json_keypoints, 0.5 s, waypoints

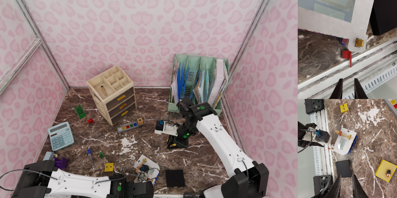R 198 -137 225, -16 49 -86, 95 -15 -26, 22. L 33 -25 64, 12 -36 -92, -35 -89 30, 21. Camera -103 -57 912, 63 2 -77, 1 -100 -1
{"right": {"points": [217.2, -196.1, 328.3, 178.0, -134.2, 231.0, 218.1, -140.3, 220.0]}, "left": {"points": [18.1, 18.3, 174.9, 26.0, -43.0, 70.1, 40.1, -7.0, 57.9]}}

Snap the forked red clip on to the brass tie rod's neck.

{"right": {"points": [245.5, -173.1, 333.5, 210.7, -93.3, 248.2, 242.6, -111.8, 228.2]}, "left": {"points": [18.1, 18.0, 175.0, 25.9, -43.5, 70.3, 40.2, -7.1, 58.0]}}
